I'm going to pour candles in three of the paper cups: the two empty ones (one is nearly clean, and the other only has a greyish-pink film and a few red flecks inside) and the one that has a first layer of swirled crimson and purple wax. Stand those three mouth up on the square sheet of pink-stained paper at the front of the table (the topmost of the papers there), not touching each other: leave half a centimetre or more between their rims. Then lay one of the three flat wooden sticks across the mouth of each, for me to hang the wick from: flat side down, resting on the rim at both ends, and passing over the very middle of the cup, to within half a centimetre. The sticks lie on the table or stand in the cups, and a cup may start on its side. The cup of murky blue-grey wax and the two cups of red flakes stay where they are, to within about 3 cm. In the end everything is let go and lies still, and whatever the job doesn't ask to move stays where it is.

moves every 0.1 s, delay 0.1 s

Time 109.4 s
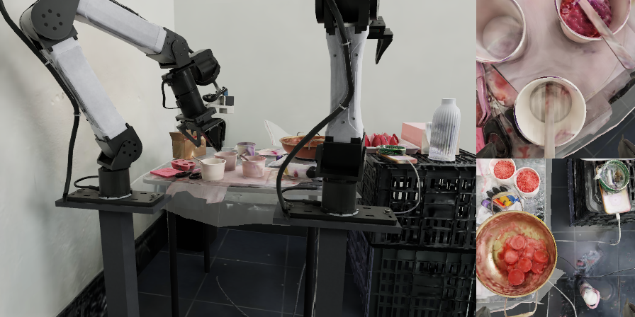C512 R568486474509588547599499483092 L480538473534592522561496421086

L497498500
L498499501
L498499501
L498499501
L498499500
L498499501
L498499501
L498499500
L498499500
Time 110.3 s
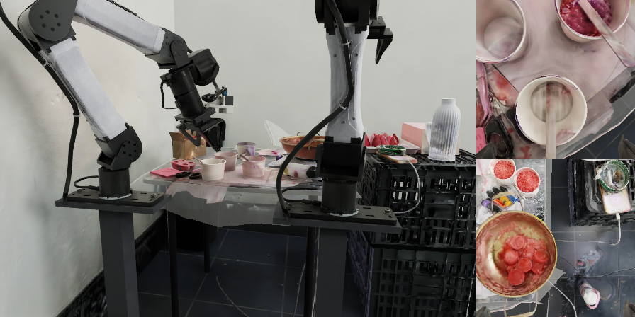C512 R568486474509588547599499483092 L480538473534591522560497420086

L498499501
L498499501
L498499500
L498499500
L498499501
L500508503
L502518506
L503525507
L501528505
L500522503
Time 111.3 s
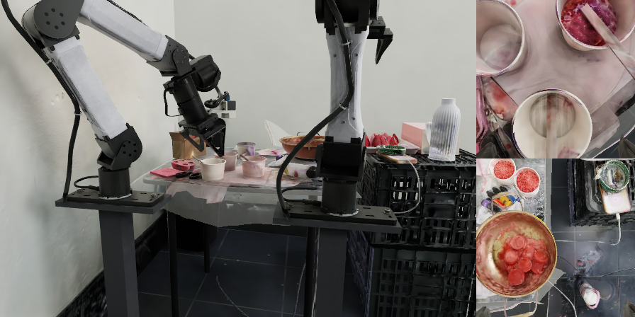C512 R568486474509588547599499483092 L482542475536590524560497420086

L500518502
L500515503
L500514503
L499513502
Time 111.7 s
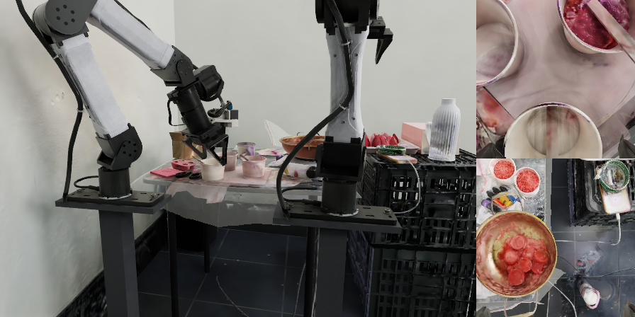C512 R568486474509588547599499483092 L484547476536590524560497420086

L499511501
L498511501
L499511502
L499511502
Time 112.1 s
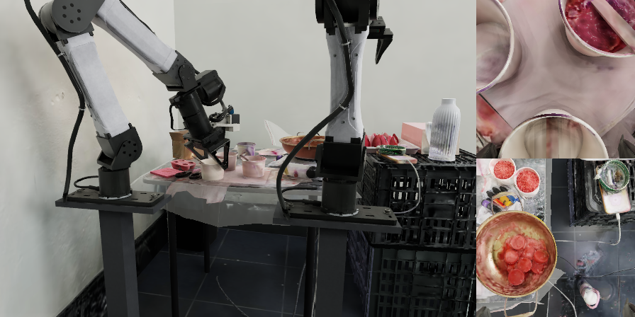C512 R568486474509588547599499483092 L484550477536590524560497420086

L498509501
L496506500
L496504500
L497504500
